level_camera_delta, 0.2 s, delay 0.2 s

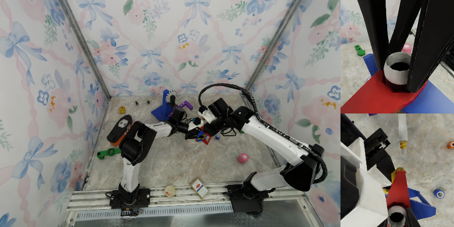R 200 646 406, -27 90 34, 80 1 60, 21. L 187 708 411, 94 27 -20, -20 -1 -98, 29. Camera 859, 1 78 62, 100 -1 0

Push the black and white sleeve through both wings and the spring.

R498510499500510503479 L498504501500500501471
